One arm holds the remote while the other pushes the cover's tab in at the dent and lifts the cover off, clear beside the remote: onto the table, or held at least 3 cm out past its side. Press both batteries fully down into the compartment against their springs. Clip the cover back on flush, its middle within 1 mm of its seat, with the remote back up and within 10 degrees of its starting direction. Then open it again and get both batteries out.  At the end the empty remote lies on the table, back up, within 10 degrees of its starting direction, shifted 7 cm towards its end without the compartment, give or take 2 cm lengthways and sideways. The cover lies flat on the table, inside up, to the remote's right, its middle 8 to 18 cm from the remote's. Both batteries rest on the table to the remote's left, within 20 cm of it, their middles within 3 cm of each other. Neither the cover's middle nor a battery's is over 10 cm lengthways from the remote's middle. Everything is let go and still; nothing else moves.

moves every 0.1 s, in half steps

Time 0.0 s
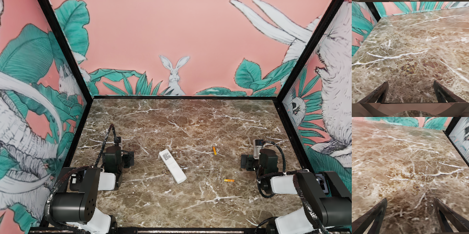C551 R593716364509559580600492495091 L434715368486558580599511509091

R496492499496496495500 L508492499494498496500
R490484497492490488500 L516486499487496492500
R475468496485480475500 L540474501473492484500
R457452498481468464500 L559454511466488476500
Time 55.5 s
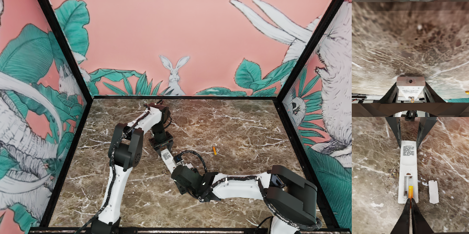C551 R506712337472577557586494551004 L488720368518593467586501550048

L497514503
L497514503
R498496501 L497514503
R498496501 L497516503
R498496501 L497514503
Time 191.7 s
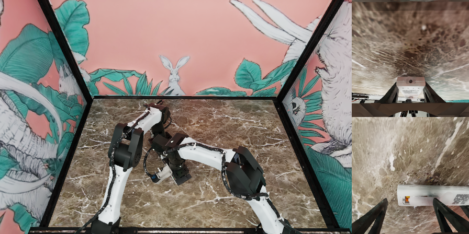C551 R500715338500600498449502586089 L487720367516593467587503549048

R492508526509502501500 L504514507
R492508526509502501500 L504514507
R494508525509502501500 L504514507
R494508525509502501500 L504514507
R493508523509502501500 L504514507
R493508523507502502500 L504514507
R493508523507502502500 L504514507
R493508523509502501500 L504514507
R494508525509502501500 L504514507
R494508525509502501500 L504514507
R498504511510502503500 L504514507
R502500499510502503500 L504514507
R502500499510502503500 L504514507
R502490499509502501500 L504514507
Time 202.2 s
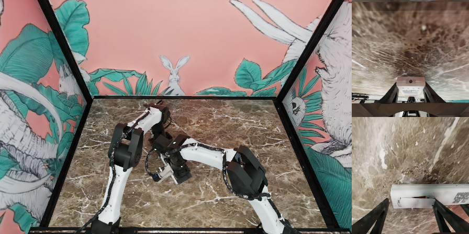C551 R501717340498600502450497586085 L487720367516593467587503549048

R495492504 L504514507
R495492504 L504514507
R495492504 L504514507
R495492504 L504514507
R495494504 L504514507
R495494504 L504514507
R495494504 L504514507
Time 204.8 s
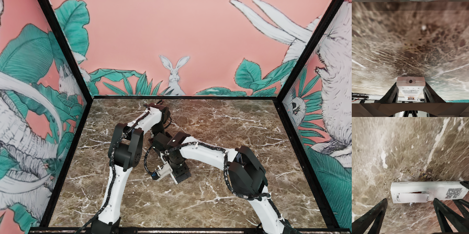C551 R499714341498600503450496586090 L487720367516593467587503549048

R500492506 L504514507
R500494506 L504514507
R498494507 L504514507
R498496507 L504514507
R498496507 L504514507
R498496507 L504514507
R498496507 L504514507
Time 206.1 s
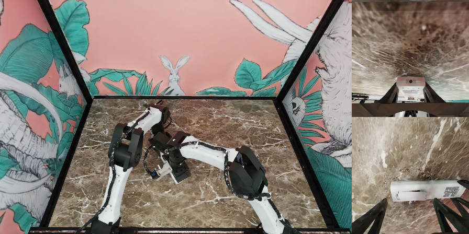C551 R499713341498600504450496586090 L487720367516593467587503549048

R505512496510500505500 L504514507
R508518493513500506500 L504514507
R504518494516500509500 L504514507
R493514498514500510500 L504514507
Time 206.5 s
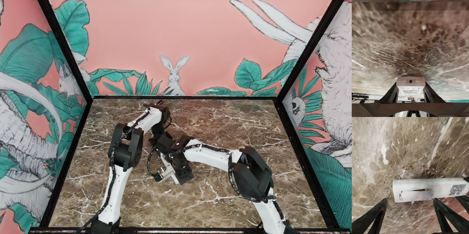C551 R502715340496600508450491586090 L487720367516593467587503549048

R489512498511500509500 L504514507
R485512501509500507500 L504514507
R491514499506500506500 L504514507
R496512495 L504514507
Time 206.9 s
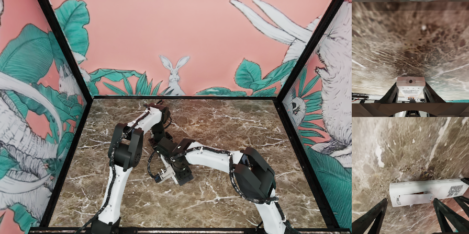C551 R501717341493599512450486586090 L487720367516593467587503549048

R496508493 L504514507
R496506493 L504514507
R496504493 L504514507
R497506492 L504514507
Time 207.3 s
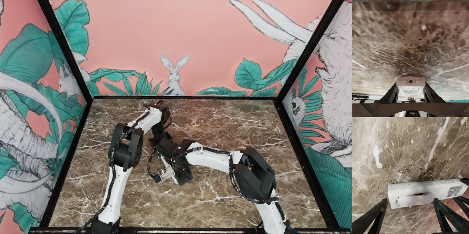C551 R501717341492599513450485585090 L487720367516593467587503549048

R499506490 L504514507
R499506492 L504514507
R499504492 L504514507
R499502496 L504514507
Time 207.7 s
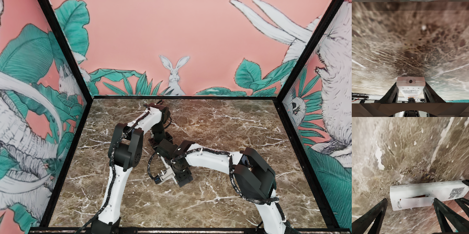C551 R501718340492599513450485585090 L487720367516593467587503549048

L504514507
L504514507
L504514507
L504514507
L504514507
L504514507
L504514507
R501500497 L504514507
R503500497 L504514507
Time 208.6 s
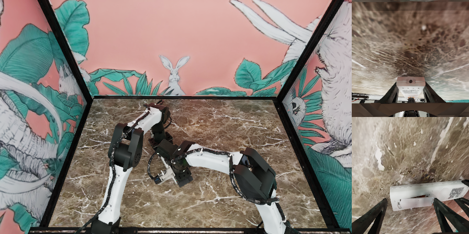C551 R501718340492599513450484585090 L487720367516593467587503549048

R502498495499500498495 L504514507
R502498493500500500495 L504514507
R500498494500500500495 L504514507
R502498493499500498495 L504514507
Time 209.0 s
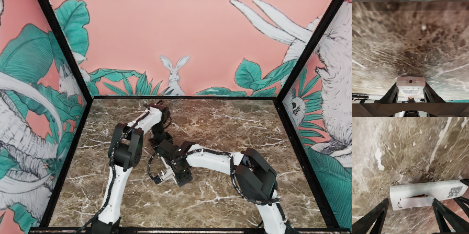C551 R500717340491599515451483585085 L487720367516593467587503549048

R504502492497500499495 L504514507
R506504492497500497495 L504514507
R505504490497500497495 L504514507
R507504489496500495495 L504514507
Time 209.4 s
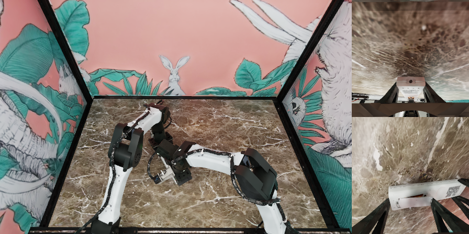C551 R500717341491598516451482585079 L487720367516593467587503549048

R505504490497500497495 L504514507
R504504492497500497495 L504514507
R504504492497500497509 L504514507
R504504492 L504514507
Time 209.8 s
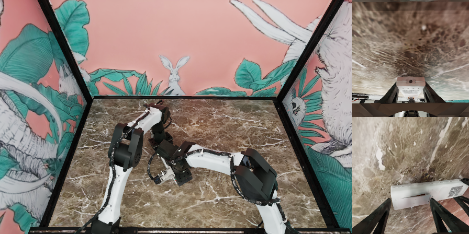C551 R501717340492599515451483586077 L487720367516593467587503549048

R501502496497498499496 L504514507
R499502498498498501495 L504514507
L504514507
R501502496 L504514507
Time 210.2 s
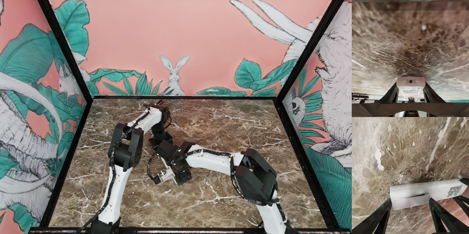C551 R500717340492598516451482586074 L487720367516593467587503549048

R501502496 L504514507
R501502496 L504514507
R501502496 L504514507
R501502496 L504514507
R501502496 L504514507
L504514507
R501502496 L504514507
L504514507
R501502496497500499513 L504514507
R501502496497500499513 L503514508
R498502501500500500508 L504514507
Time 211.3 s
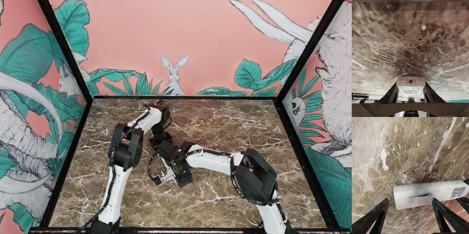C551 R501717339492599513451485586086 L487720367516593467587503549048

R496500506 L504514507
R496500508 L504514507
R494500508 L504514507
R496494506 L504514507
R496490506 L504514507
R496484506 L504514507
R496478506 L504514507
R497476503500500500500 L504514507
R499474503495500498500 L504514507
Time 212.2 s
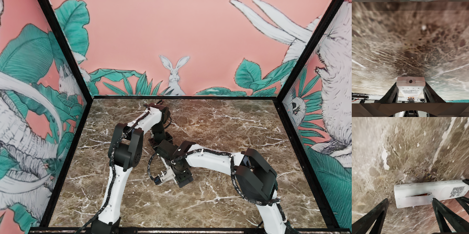C551 R501716339493599512450486586086 L487720367516593467587503549048

R501480497 L504514507
R506488494 L504514507
R512500492499502496500 L504514507
R513504489 L504514507
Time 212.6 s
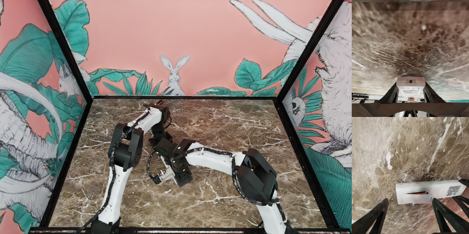C551 R500714338492599510450487586086 L487720367516593467587503549048

R516506486 L504514507
R517506488 L504514507
R507494502 L504514507
R503492509504504501500 L504514507
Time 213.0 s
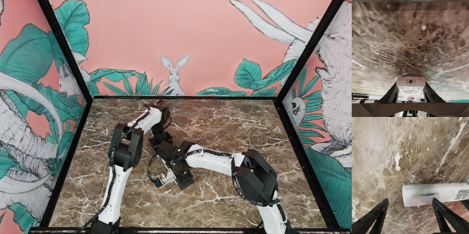C551 R502716335494600507449491585087 L487720367516593467587503549048

R504492511504504501500 L504514507
R504492511506504500500 L504514507
R504492511506504500500 L504514507
R504492511506504500500 L504514507
R504492511506504500500 L504514507
R502494512506504500500 L504514507
R501494510504504501500 L504514507
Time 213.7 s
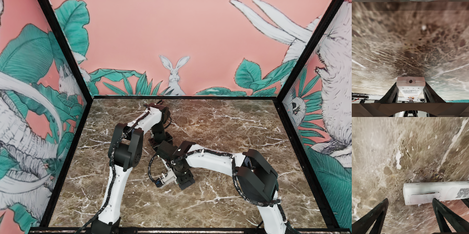C551 R503715335495600508449491586087 L487720367516593467587503549048

R499496509 L504514507
R498498507 L504514507
R498498505 L504514507
R498498505 L504514507
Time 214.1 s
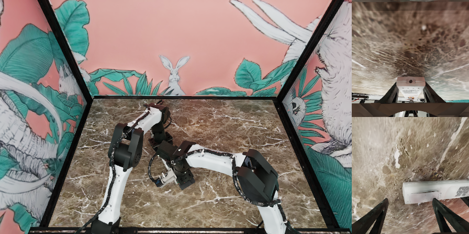C551 R503715335496600509450490586087 L487720367516593467587503549048

R497498503 L504514507
R497498503 L503514508
R496498501 L504514507
R496498501 L504514507
R496498501 L504514507
L503514508
R496502501 L504514507
R495506504 L504514507
R497508503 L504514507
R496510501 L504514507
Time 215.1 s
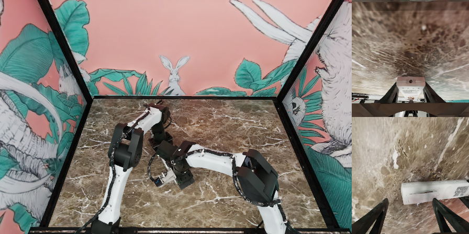C551 R502715336495599509450489586087 L487720367516593467587503549048

R498514501 L504514507
R500516500 L504514507
R505522496 L504514507
R508526493496500495500 L504514507
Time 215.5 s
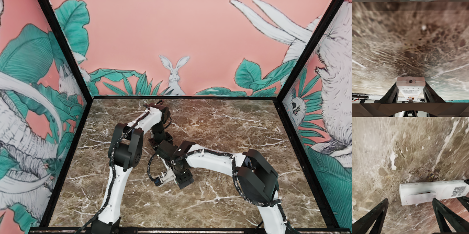C551 R502715336494599510450488586087 L487720367516593467587503549048

R511528490494500494500 L504514507
R511526490493500492500 L504514507
R514530487490500491500 L504514507
R516532486490500491500 L504514507
R519536483490500489500 L504514507
R518536483490500489500 L504514507
R518534483490500489500 L504514507
R516534484490500491500 L504514507
R516534484490500491500 L504514507
R516534484490500491500 L504514507
R516534484490500491500 L504514507
R516532484490500491500 L504514507
R516532484490500491500 L504514507
R514530485490500491500 L504514507
R512530485490500491500 L504514507
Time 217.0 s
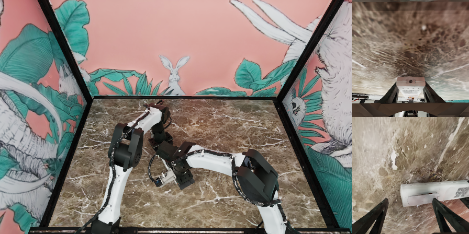C551 R502716336494599510451488586087 L487720367516593467587503549048

R512530485490500491500 L504514507
R514528487490500491500 L504514507
R514528487490500491500 L504514507
R514528487490498491500 L503514508
R514528485490498491500 L504514507
R514528485490498491500 L504514507
R514528485490498491500 L504514507
R514530485490498491500 L504514507
R511524488493498492500 L504514507
R507518491496498495500 L504514507
R504516494 L504514507
R503514497497500497500 L504514507
R506514498497500497495 L504514507
R505514496497500497495 L504514507
R505514496497498497492 L504514507
R506514494496498495492 L504514507
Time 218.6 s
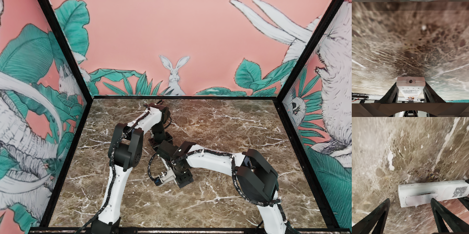C551 R501716337493599511452487586078 L487720367516593467587503549048

R508514493496498495493 L504514507
R509514490496498493500 L504514507
R511514490496498493500 L504514507
R511514490494498494500 L504514507
R511514490494498494500 L504514507
R513516487493498492500 L504514507
R514520485492498490500 L504514507
R516522484492498488500 L504514507
R518526483490498489500 L504514507
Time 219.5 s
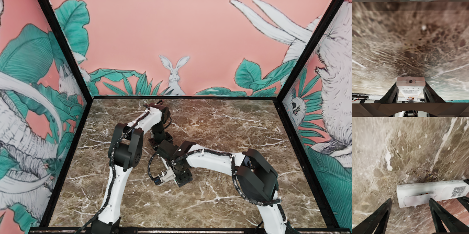C551 R501716338492599511452487587074 L487720367516593467587503549048

R519526483490498489500 L504514507
R519528483489498487500 L504514507
R519528483489498487500 L504514507
R519528483489498487500 L504514507
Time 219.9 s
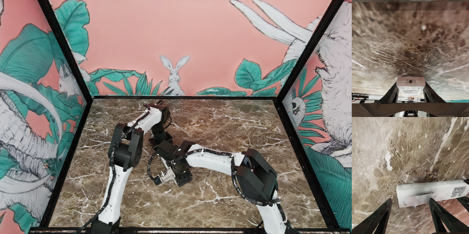C551 R501716338493599511452487587074 L487720367516593467587503549048

R519528483490498489500 L504514507
R519528483490498489500 L504514507
R519528483490498489500 L504514507
R519528483490498489500 L504514507
R519528483490498489500 L504514507
R519528483490498489500 L504514507
R519528483490498489500 L504514507
R519528483490498489500 L504514507
R519528483490498489500 L504514507
R519528483490498489500 L504514507
R519528483490498489500 L504514507
R519528483490498489495 L504514507
R518528483490498489495 L504514507
R518528483489498487492 L504514507
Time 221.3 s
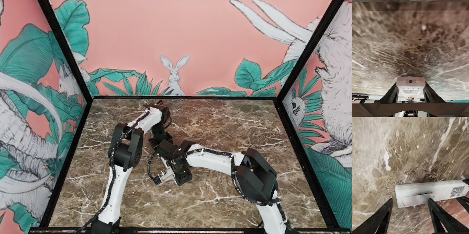C551 R501716338492599511452486587068 L487720367516593467587503549048

R518528485489498487494 L504514507
R516528486489498487492 L504514507
R518530485489498487495 L504514507
R518530483489496487494 L504514507
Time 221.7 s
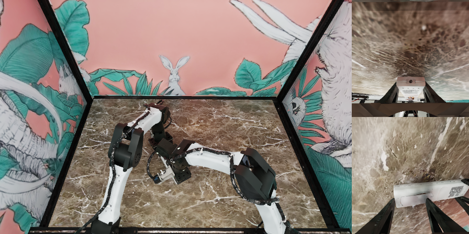C551 R500716339493599511452487587060 L487720367516593467587503549048

R516530484489496487500 L504514507
R516530484490498489500 L504514507
R516530486490498489500 L504514507
R516530486490498491500 L504514507
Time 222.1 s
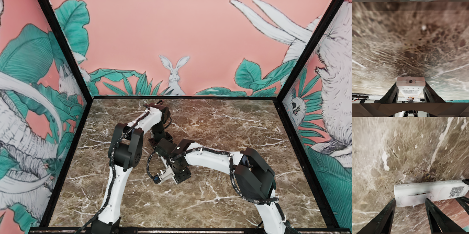C551 R500716339493599510452488587059 L487720367516593467587503549048

R516530486490496491500 L504514507
R516530484490496491500 L504514507
R516530484490496491500 L504514507
R515530482490496491500 L504514507
R516530484490496491500 L504514507
R516530484490496491500 L504514507
R516530484490496491500 L504514507
R516530484490496491500 L504514507
R516530484490496491500 L504514507
R516530484490496491500 L504514507
R513530483490496491500 L504514507
R513530483490496491500 L504514507
R516530484490496491500 L504514507
R516530484490498491500 L504514507
R516530484490498491500 L504514507
R516532484487496487500 L504514507
R516532484485496486500 L504514507
R514532485484496484500 L504514507
R513532483482496485500 L504514507
R513534483481496488500 L504514507
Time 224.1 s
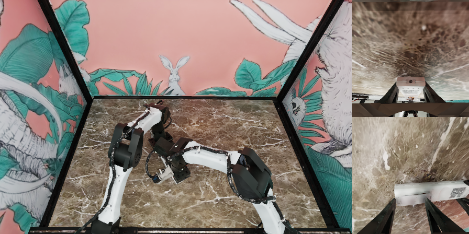C551 R500715339497600507452492587057 L487720367516593467587503549048

R513534483481496488500 L504514507
R513536483481496488500 L504514507
R514536480480496486500 L504514507
R514536480483496487500 L504514507
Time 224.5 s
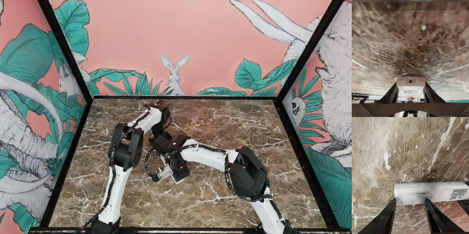C551 R500715339498600504452496587057 L487720367516593467587503549048

R514538480483496489500 L504514507
R514538480486496490500 L504514507
R514538480486496490500 L504514507
R514538480488496489500 L504514507
R514538480488496489500 L504514507
R515538482488496489500 L504514507
R517538481488496489500 L504514507
R517538481488496489500 L504514507
R515538482488496489500 L504514507
R515538482488496489500 L504514507
R515538482488496489500 L504514507
R514538480488496489500 L504514507
R500500500500500500500 L504514507
L504514507
L504514507
L504514507
R502498499 L504514507
R501494497 L504514507
R501488497 L504514507
R501484497 L504514507
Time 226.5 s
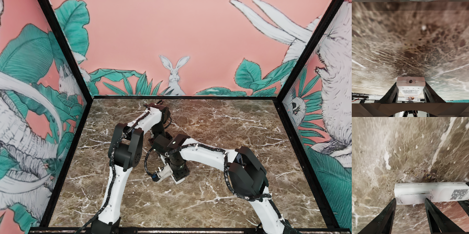C551 R500715339499600503451497587057 L487720367516593467587503549048

R504484494503498501512 L504514507
R507484491506496504512 L504514507
R509486489511498507519 L504514507
R509488489513498508513 L504514507
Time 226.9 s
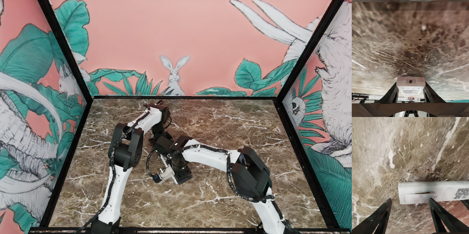C551 R502716337498600502451497587077 L487720367516593467587503549048

R504488492513498506507 L504514507
R492480503516498509506 L504514507
R494480500513498508506 L504514507
R492480503513498506500 L504514507
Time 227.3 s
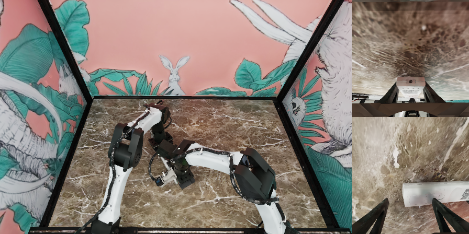C551 R504717336497600506451494587086 L487720367516593467587503549048

R491478505511498507500 L504514507
R491478503508498506500 L504514507
R491478503508498506500 L504514507
R491478503508500506500 L504514507
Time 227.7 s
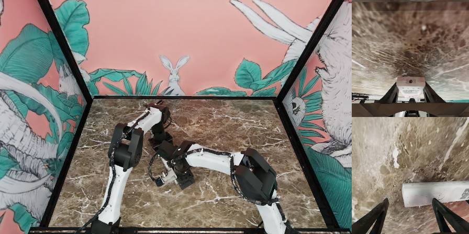C551 R504717336496600507451492587086 L487720367516593467587503549048

R491478505508500504500 L504514507
R491478503506500504500 L504514507
R491478503504500505500 L504514507
R491478505504500505500 L504514507
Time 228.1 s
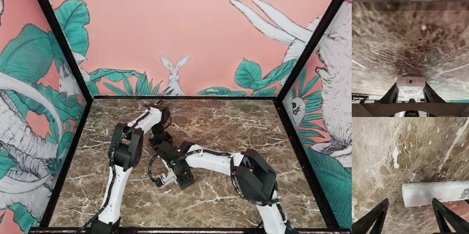C551 R504717336497600508451492587086 L487720367516593467587503549048

R491478505504500505500 L504514507
R492480507504500505500 L504514507
R491482510504500507500 L504514507
R491486510504500505500 L504514507
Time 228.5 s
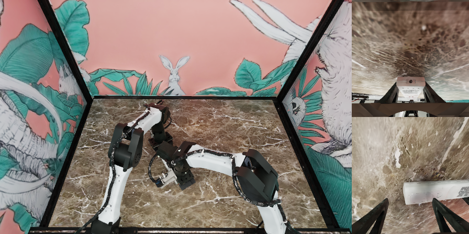C551 R503715335496600508450491586086 L487720367516593467587503549048

R493492509 L504514507
R496496506 L504514507
R498498505 L504514507
R499500504 L504514507
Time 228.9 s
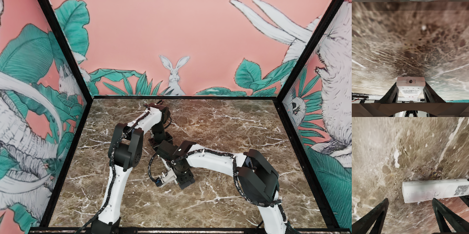C551 R503714336495599509451490586086 L487720367516593467587503549048

R499500504 L504514507
L504514507
L504514507
L504514507
L504514507
R499500511 L504514507
R498498518 L504514507
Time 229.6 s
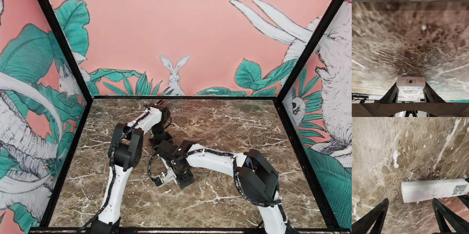C551 R502713336494599510451489586086 L487720367516593467587503549048

R496498525 L504514507
R499506528 L504514507
R502520518496498495505 L504514507
R503532508493498492505 L504514507
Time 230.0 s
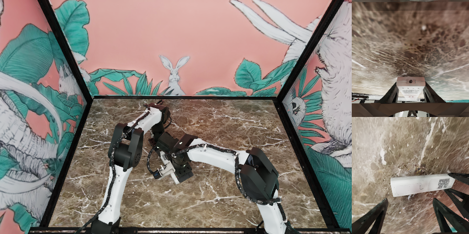C551 R501710342491599512452485586089 L487720367516593467587503549048

R505538496492498490500 L504514507
R503536490493498492500 L504514507
R502532489494498494500 L504514507
R502530489494498494500 L504514507
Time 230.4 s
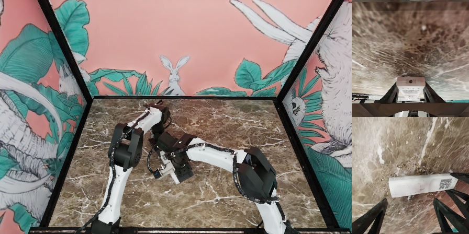C551 R501711342492599512452486587090 L487720367516593467587503549048

R502530489494498494500 L504514507
R502528489494498494500 L504514507
R502528489494498494500 L504514507
R503530490494498494500 L504514507
R503526490496498493500 L504514507
R501518491496498495500 L504514507
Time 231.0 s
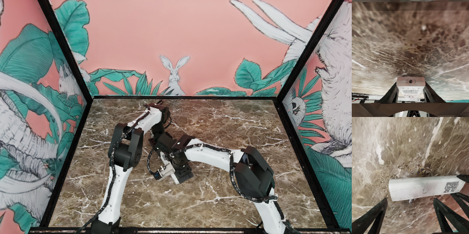C551 R501714342495599510451489587090 L487720367516593467587503549048

R500506494 L504514507
R501500496 L504514507
L504514507
L504514507
L504514507
R497504497501498502495 L504514507
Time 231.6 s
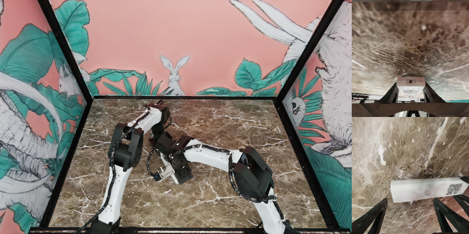C551 R501715341496599509451490586090 L487720367516593467587503549048

R494510494501498502495 L504514507
R491514493501498502494 L504514507
R491514493 L504514507
R497518492 L504514507
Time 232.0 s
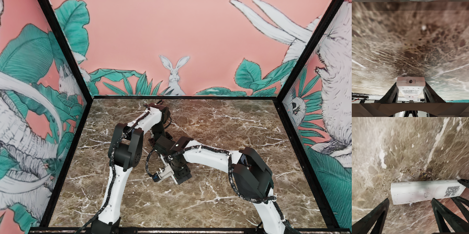C551 R500714341494599510450489586084 L487720367516593467587503549048

R502522495 L504514507
R505526496 L504514507
R505524496 L504514507
R503522497 L504514507
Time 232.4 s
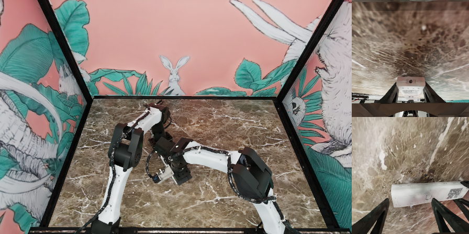C551 R500716340494599510449489586083 L487720367516593467587503549048

R503520497 L504514507
R503518497 L504514507
R503516497 L504514507
R503516497 L504514507
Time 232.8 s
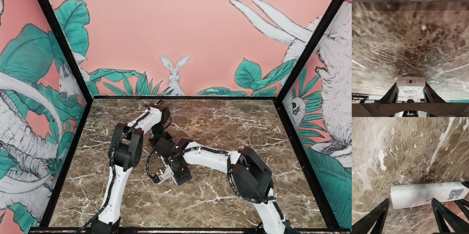C551 R500717340494599510449488585083 L487720367516593467587503549048

R503514497 L504514507
R503514497 L504514507
R503512497 L504514507
R502508499 L504514507
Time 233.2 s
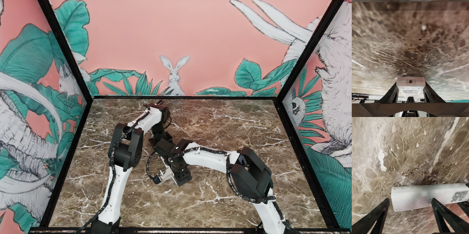C551 R500718340495599509449489586083 L487720367516593467587503549048

L504514507
L504514507
L504514507
L504514507
L504514507
L504514507
R502500499500502500495 L504514507
